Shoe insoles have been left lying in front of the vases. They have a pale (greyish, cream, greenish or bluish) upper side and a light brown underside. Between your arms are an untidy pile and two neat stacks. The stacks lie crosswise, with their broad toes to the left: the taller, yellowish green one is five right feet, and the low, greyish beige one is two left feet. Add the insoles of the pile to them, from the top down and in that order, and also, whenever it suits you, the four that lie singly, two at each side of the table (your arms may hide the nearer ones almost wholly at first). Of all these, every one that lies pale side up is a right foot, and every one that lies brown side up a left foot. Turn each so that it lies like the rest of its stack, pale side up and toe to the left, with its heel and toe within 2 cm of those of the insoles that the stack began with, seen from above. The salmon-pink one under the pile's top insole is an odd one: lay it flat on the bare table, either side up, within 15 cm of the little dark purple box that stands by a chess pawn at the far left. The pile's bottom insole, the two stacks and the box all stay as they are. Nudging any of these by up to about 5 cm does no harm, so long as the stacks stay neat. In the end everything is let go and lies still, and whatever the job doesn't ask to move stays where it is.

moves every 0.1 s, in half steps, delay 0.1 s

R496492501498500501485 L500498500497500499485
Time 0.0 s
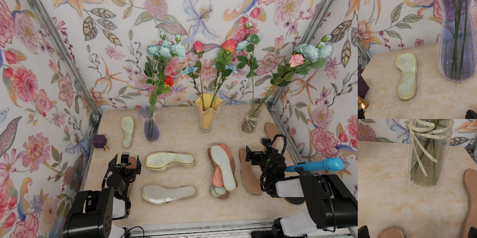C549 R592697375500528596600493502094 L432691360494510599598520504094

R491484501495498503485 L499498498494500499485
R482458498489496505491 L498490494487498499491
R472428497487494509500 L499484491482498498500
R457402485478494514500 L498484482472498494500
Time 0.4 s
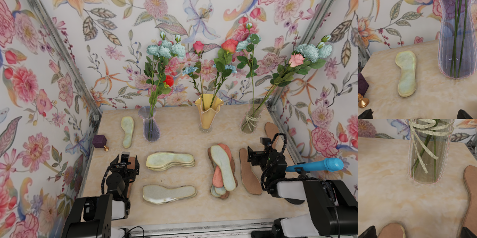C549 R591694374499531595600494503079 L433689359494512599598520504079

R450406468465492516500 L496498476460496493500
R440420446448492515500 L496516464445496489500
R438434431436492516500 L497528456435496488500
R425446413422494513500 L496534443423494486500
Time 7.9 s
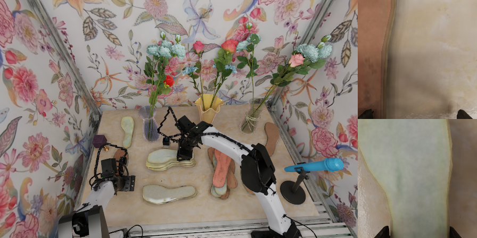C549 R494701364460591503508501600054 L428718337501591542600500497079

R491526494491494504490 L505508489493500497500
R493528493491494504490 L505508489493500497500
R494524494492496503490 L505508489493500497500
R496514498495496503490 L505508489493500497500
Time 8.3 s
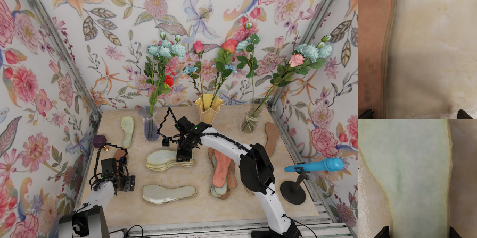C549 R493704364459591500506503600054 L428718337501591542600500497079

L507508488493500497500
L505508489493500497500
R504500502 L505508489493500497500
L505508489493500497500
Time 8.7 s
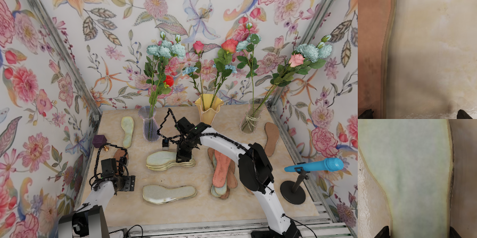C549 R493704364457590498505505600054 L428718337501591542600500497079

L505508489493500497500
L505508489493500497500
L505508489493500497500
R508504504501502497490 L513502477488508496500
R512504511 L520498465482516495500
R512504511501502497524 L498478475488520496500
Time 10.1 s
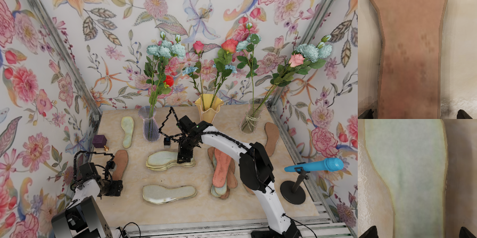C549 R494704365457590498508506600077 L415719331506593536600496493079

R524358496476570562500 L496500508
R525340498469580580500 L496500508
R515334504464582594500 L497500507
R510344508453574603500 L496500505
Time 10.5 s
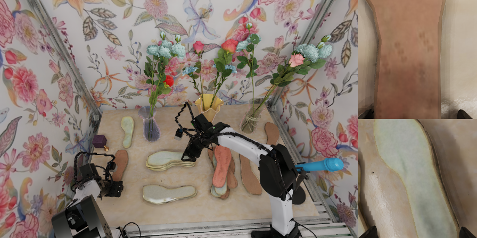C549 R502692362438579503537526589077 L415720331506593537600497492079

R510354508444564607500 L496500505
R515364504436548607500 L498500504
R522362500433534609500 L498500504
R526366492433514602500
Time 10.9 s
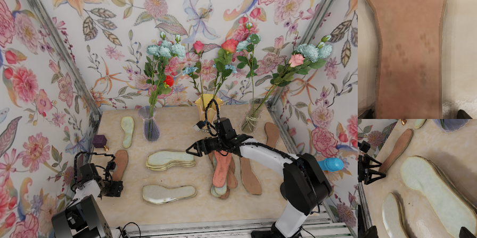C549 R508682361412547511544569558077 L415720331506593537600497492079

R533372485436498595500
R536386478444482578500
R539408472451472564500
R531440470463472541500
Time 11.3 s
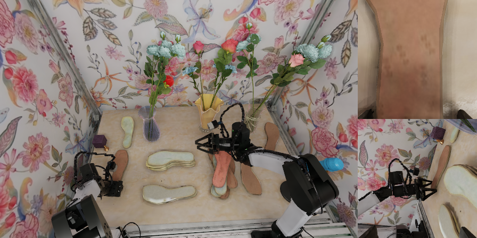C549 R515672361401510507512596524077 L415720331505593538600498492079

R525458469474474527500
R511458473491482516500
R506462484499490510500
R503472491503496508500
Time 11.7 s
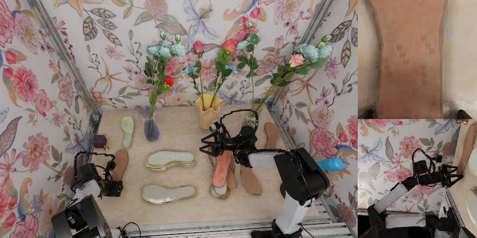C549 R519668358400497495497600508077 L415720331505593538600498492079

R502480496
R501484502
R502488503
R501492504
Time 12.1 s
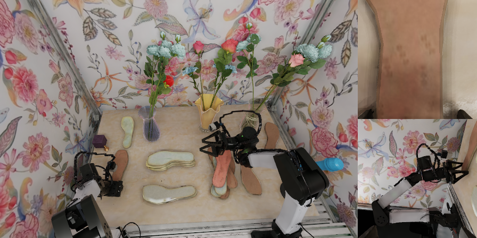C549 R519666357400495492495600508077 L415720331505593538600498492079

R501494504
R501498504
R501498504
R501500504
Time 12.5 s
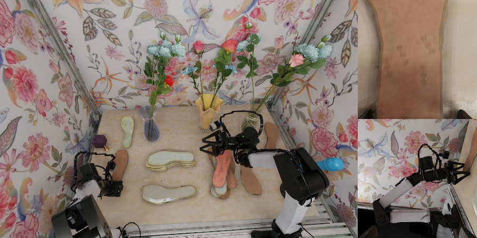C549 R519665357400495492494599509077 L415720331505593538600498492079

hold
hold
hold
hold
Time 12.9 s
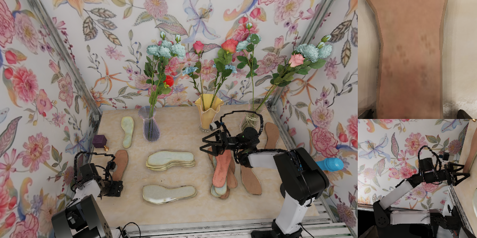C549 R519665357400494493494599509077 L415720331505593538600498492079

hold
L500498500500500500463
L498498501500500500463
L502498499499500498480
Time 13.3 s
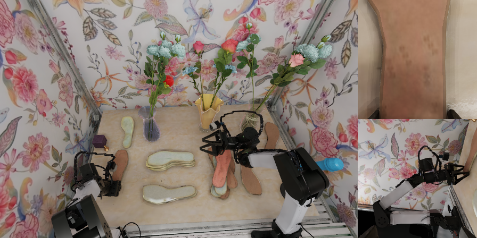C549 R519665357400494494494599509077 L415720332505592538600498492059

L502498499499500498486
L502498499499500498486
L502498499499500498486
L502488499
L502478499
L515450504504496499490
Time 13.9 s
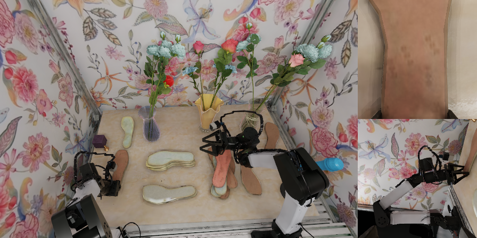C549 R519665357400494494494599509077 L415720332506593537600497491056

L532426508509492503490
L567402518526484502490
L594388526537476502490
L618392525547466491490
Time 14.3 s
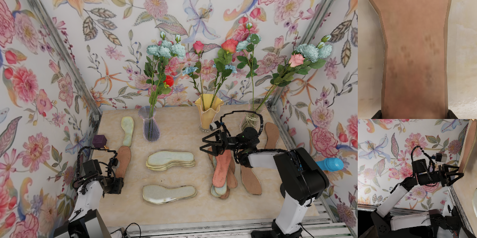C549 R519665357400494494494599509077 L423709333506590543600498491056

L629408518551458479490
L630418519553454460490
L625414530557452445490
L624404543560452427490
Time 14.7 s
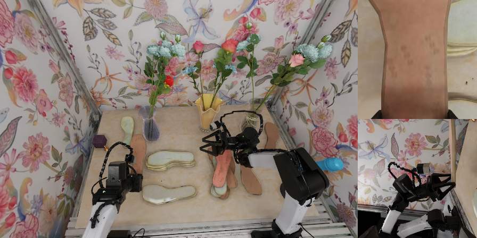C549 R519665357400494494494599509077 L449696334512577562599489494056

L628394552562456413490
L636388556557464395490
L641380558555470380490
L644372558544480368490
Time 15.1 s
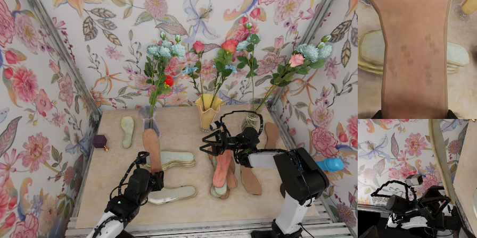C549 R519665357400494494494599509077 L474688336531556577589454498056

L648368553537490360490
L632364544530500360490
L622360532526508363490
L590358520526508380490
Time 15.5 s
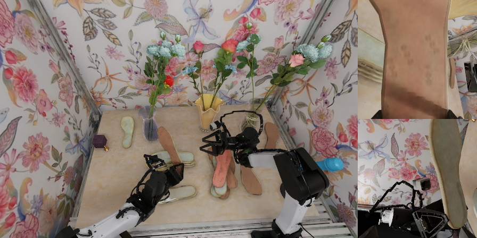C549 R519665357400494494494599509077 L497684343551532580555416498056

L566368509523510401490
L533382500522506428490
L512398497522502450490
L502416496520500465490
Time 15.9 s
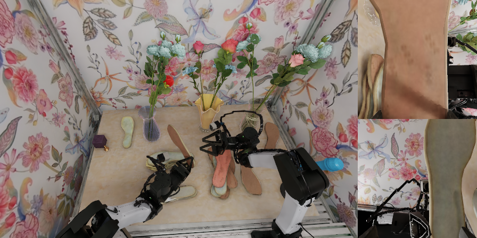C549 R519665357400494494494599509077 L508676345561509579521402495056

L499434496517500475490
L499446496516500480490
L498452497513500484490
L498458497513498487490
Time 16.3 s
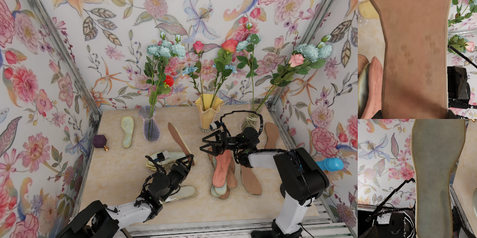C549 R519665357400494494494599509077 L509671345562502578513401492056

L498468497511498491490
L496476498507498493490
L496486501504498495490
L494494502
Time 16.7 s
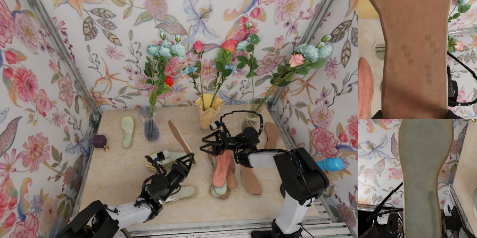C549 R519665357400494494494599509077 L509667344563495578508401487056

L496498501
L496502501
L496502501
L498506501
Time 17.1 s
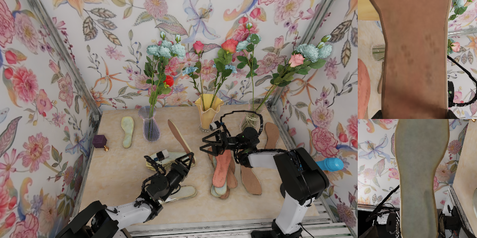C549 R519665357400494494494599509077 L509666345562494578507401486056

L498506501
L500508500
L500506500
L500506500
L500506500
L500504500
L500504500
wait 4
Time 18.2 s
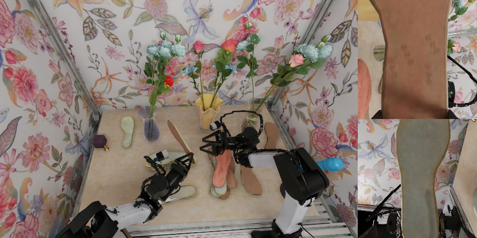C549 R519665357400494494494599509077 L509667344562494578507401487056

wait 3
R486500500
R471498500500498500500
R438498500502496499500
R409496500502496499500
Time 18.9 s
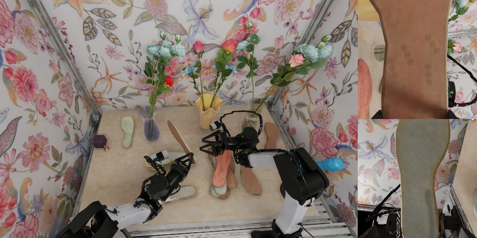C549 R518666357400495493494599509077 L509667344562495578508401487056

R398496502
R405500505500500500500
R433504511
R452502515500506500500
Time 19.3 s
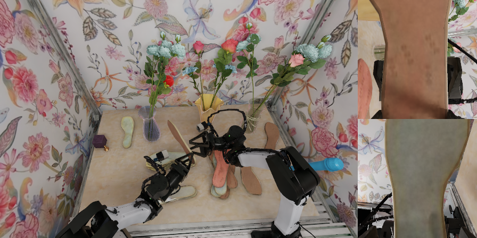C549 R504665355401495488494599509077 L509667344562495578508401487056

R470500513500506500500
R480496513
R483496511
R484496508
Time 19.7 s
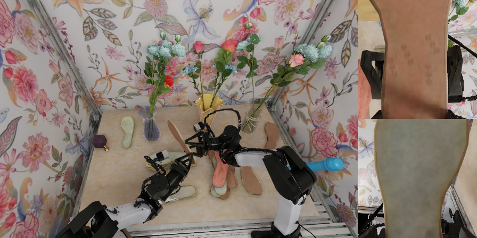C549 R501666355401496490495600509077 L509667344562495578508401487056

R486496507
R486496507
R489496505
R492498503
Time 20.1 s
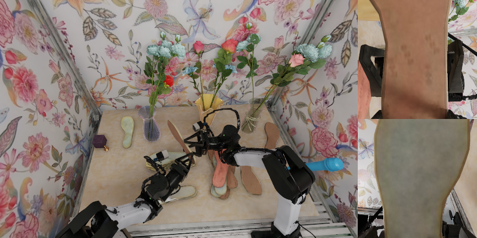C549 R500665356401496490495599509077 L509667344562495578508401487056

hold
hold
hold
hold
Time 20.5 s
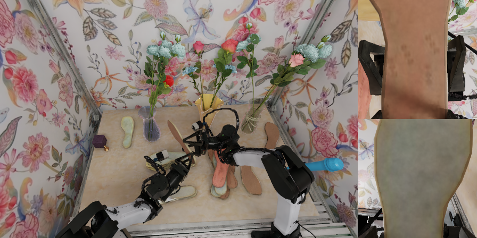C549 R499665356401495491495599509077 L509667344562495578508401487056

R498500497500500500483
R495500496500500500483
R495500496500500500470
R498500497500500500479
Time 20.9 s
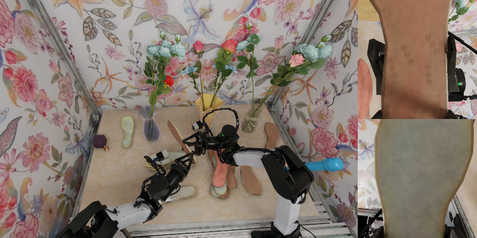C549 R499665356401495491494599509058 L509667345562495579508401488056

R499500496500500500486 L500496500
R499500496500500500486
R499502496500500500486 L500496500
R499500496 L500496500503500501525
R499502496 L502496499503500501525
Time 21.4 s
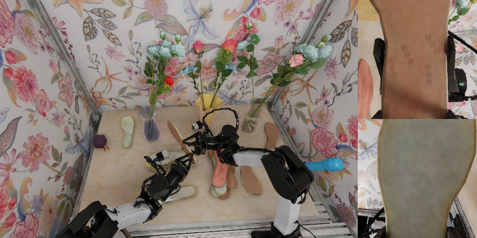C549 R499665356401495491494599510055 L509667345562495579508401488059

R501502497 L500496500503500501518
hold
R506500501
R506500501
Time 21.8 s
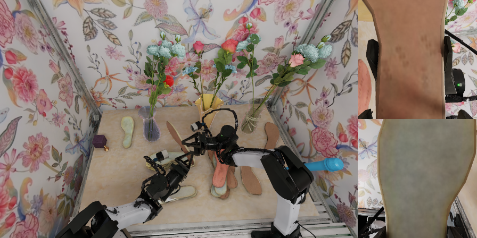C549 R498665356401495490494599509055 L509666345562494579507401487080

R511502502 L494502492
R514500503 L487502484
R513504491509504496490 L465504483499494513500
R513506484519508492490 L447512485498490526500
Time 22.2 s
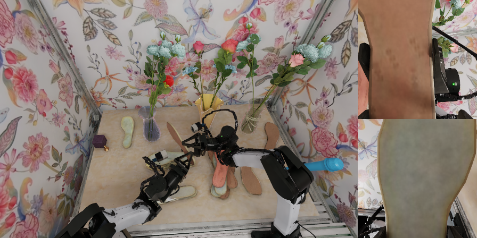C549 R498666355401496491495599509055 L507666343561493579508401486080

R505520468537512480490 L421510504498480547492
R492526455553514472490 L401520525495472565492
R477538441571508458490 L384546546483468593500
R470558429581500444490 L377554557474468609500
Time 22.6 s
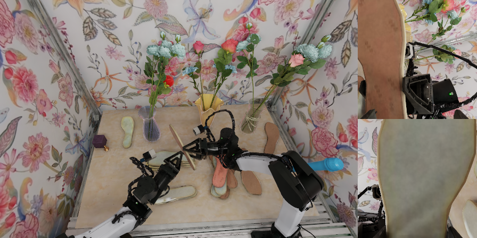C549 R499670351400507497506597524055 L494660343553498585525405482073

R474582431585488432490 L366558562461474619500
R482594437587478421490 L362570560449482625500
R488588446587464421490 L360580564436492624500
R492578445587454421490 L362584563425500619500
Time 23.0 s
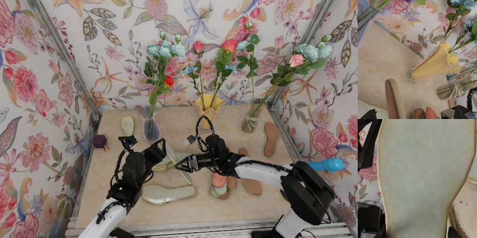C549 R493682339408539498530574560055 L471658357527528592571430501073

R498576446581440423490 L366584565417512606500
R501588447575434421490 L368576566412518595500
R506598451565428421490 L375572568414524576500
R513600451557426424490 L381574570417526562500
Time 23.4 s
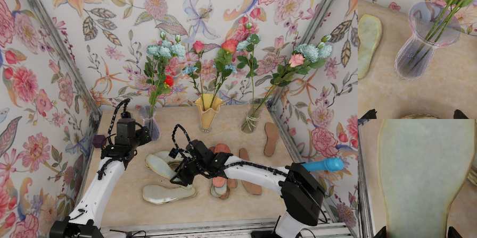C549 R488691330428569497526531592055 L449664375501564577595476518073

R517590460545432437490 L386578571429524542500
R518580469533442449490 L390578573442520529500
R519570482520462465490 L403574567458514516500
R513560491512476478490 L417566567471510507500
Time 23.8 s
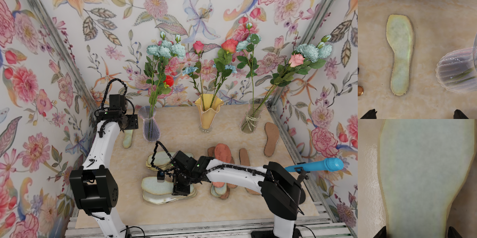C549 R489706324454589496499504600055 L429671393490581557599503513073

R507542496505488489490 L446554545479508502500
R502530496501494497490 L466546532484506498500
R500520493 L486536507486504497500
R499516491 L496528498488502496500
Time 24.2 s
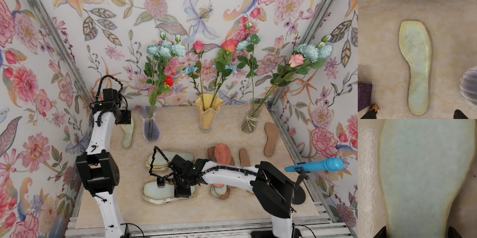C549 R490712325460591497492499600055 L420677403489584553599507510073

R499510491 L498526489488500496500
R499510491 L496524491488500496500
R501512490 L497526492488498496500
R501512490495500496490 L496526493489498495500
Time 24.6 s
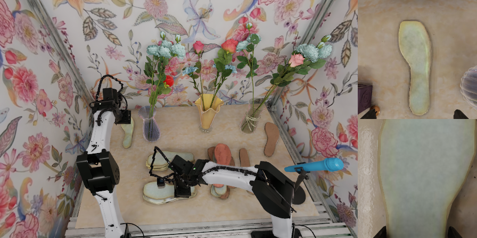C549 R490712325459591498491499600055 L420677403490585552599507508073

R501510490495500496490 L497528492489498495500
R501506490 L497520492492498496500
R500500493 L499508496
R502496496
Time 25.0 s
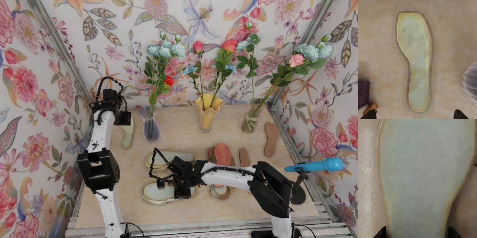C549 R490714324460592497491499600055 L419680402491587548599506508073

R501496497 L501494502
R501496497 L499494503
R499496498 L499496503
R497496499
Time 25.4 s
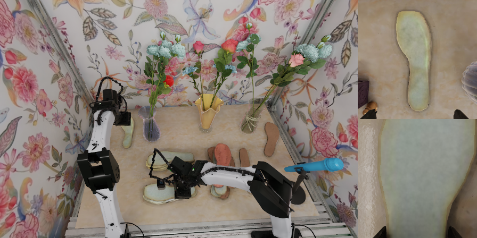C549 R490714323461592496491500600055 L419680402491587548600506508073

R498496501
R498496501
R497496502
R497496502
R497496502
R497496502
R497496502
R497496502
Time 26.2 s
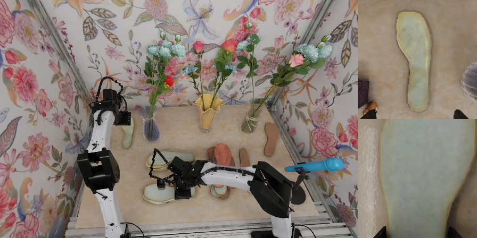C549 R490714323461592495491501600055 L419680402491587548600505508073

R497498502
hold
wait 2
R501498502499498503490 L500512514503502501500
R502498503501498504490 L500524529506504498500
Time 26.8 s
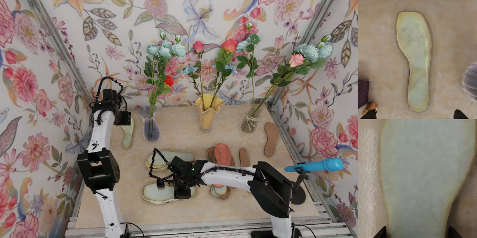C549 R490713323461592495491501600055 L419680402491587548600505508073

R502498503501498504525 L497570538501506494500
R502498503501498504525 L490616540493506493500
R503498501502498503519 L485652532487506492500
R506500501 L484672520483504492500
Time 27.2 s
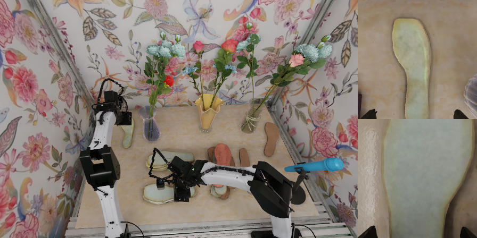C549 R489713323459591495490501600079 L418689408494587549600503508073

R508488502 L491654504484506494500
R509474503 L497626495488506496500
R525444517500510500500 L502584489492506498500
R546416530502520499500 L505556489494506499500
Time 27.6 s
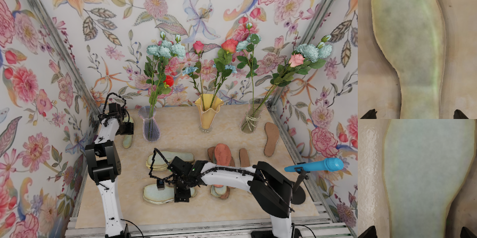C549 R490713323460591495490501599079 L416713408497591541600500508073

R582398551502540499493 L504532492496504501500
R610394569502556496493 L503524491496504501500
R640410577500570493495 L504524488494504499500
R662436575496576486500 L504524488493504500500
